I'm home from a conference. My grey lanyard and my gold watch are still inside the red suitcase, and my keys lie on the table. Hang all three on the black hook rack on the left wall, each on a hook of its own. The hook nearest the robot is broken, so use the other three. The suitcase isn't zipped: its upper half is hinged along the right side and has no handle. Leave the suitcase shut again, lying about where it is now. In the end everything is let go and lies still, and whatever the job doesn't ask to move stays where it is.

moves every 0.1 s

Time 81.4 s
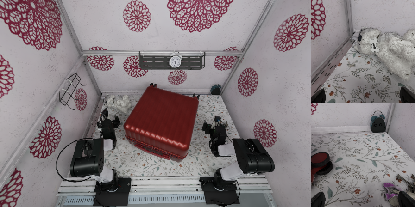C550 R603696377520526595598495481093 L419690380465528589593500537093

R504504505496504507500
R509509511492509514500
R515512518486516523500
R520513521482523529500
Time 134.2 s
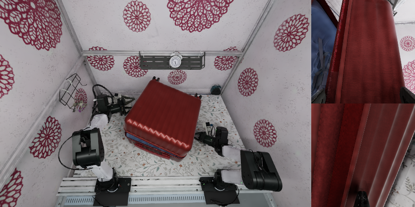C550 R563700353422537551547588508000 L467660387588515545516401501093

R498496502 L517474480507514495500
R499496502 L517474481507514495500
R499496502 L517474481507514495500
R508498498501500500500 L501488493503507498460
R518501493 L484502505499500500460
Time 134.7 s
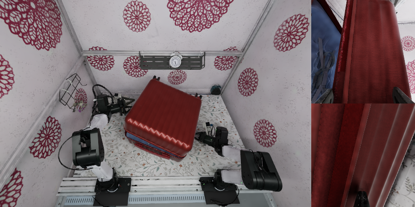C550 R563700353422537551547588508000 L467660386588515545516401501074

R533499491499504498500 L484509503499500499460
R544498490498508496500 L486517501500501497460
R551491490498514492500 L486535498497499495460
R553489489496518489500 L487551496493498494476
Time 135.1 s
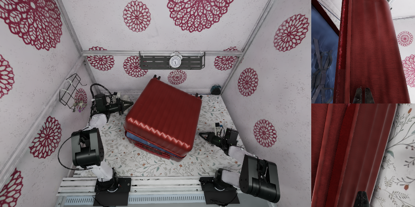C550 R576698353430539560551586505000 L466658386590511542515401495006

R552485487495520485500 L486561496490497493494
R552482486493522481500 L486560498491496492500
R545475485493520479500 L486552498493496493500
R540470483494518477500 L487544498495496494500
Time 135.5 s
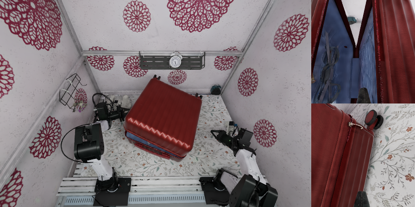C550 R593687353453546575566575496000 L464673383591508542508400502000

R528464482496513477500 L501530499496496496500
R520461482497510477500 L516522500497496497500
R509458482499506479500 L522506500496496498500
R503456483500503479500 L523495502495495499500
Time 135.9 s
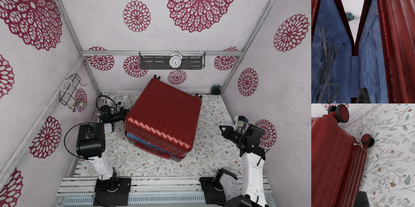C550 R599667351474549583583555494000 L471674381592504539505400499000

R494456484502500481500 L511481504493493499500
R491456485503498481500 L503468503494492500500
R487456485505496482500 L502457502495494500500
R486456486506495483500 L506445501499497500500
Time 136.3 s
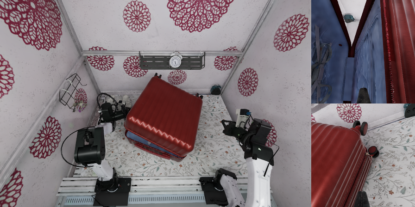C550 R593648348476544587592539506000 L473666381590507542505400505000

R483456486507494484500 L509440501501499500500
R482455486508494485500 L510442499500500499500
R481455485509493486500 L513445497499501499500
R482455486510493487500 L515446496499502499500
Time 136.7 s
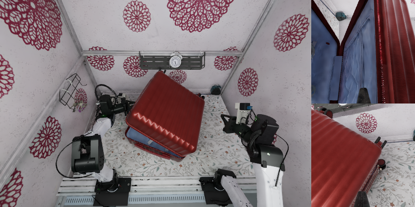C550 R584630345470534589595524523000 L477650380591507540505400504000

R482457487510493488500 L519446494499502499500
R481457488510492488500 L522446493500502500500
R481458489510492490500 L525447491500501500500
R482458490510493490500 L526449491500501500500
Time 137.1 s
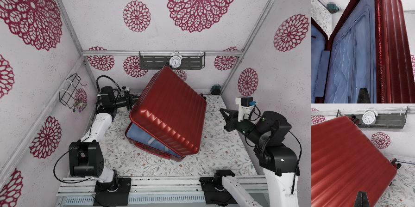C550 R574612340459523588591510540000 L485634378593507535506400505000

R486464492509494492500 L527451491500500499500
R489470493507496493500 L528453491500500499500
R498487498503500495500 L530455490500500499500
R503498500500503496500 L533456489501500500500
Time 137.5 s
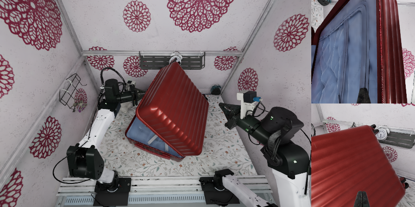C550 R568600338451515586587502549000 L495621374595507531506400505000

R508507502498505497500 L533460489501500500500
R508507502498505497500 L532464490501500500500
R507507502498504497500 L528472492500501499500
R507507501497504497500 L526477495
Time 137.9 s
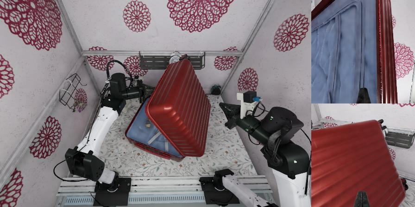C550 R569601338453516587588500548000 L506610369596507529506400504000

R506506501497503498500 L525483498
R505505501498503499500 L525485499500500499500
R503502500 L527486499
L527486499500501499500
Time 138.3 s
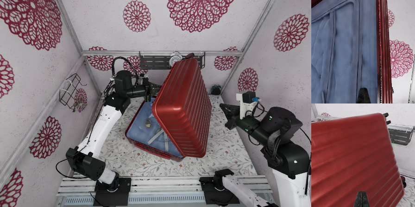C550 R570602338455518587589500546000 L513604365596507527506400504000

L527488500
L526489501499501500500
L518494504
L511499507
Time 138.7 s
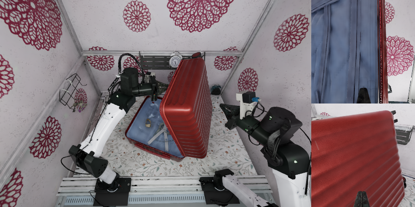C550 R570602338455518588589500546000 L520601363597507524507400504000

L504502510
L503503510
L503503510
L503503510
L503502510
L503502510
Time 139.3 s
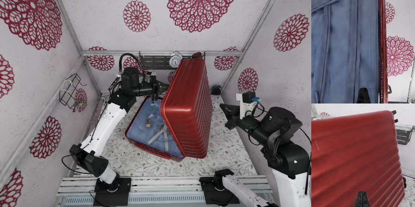C550 R570602338455518588589500546000 L521601363597507524507400504000

L501502509
L500502507
L499502505
L499502504
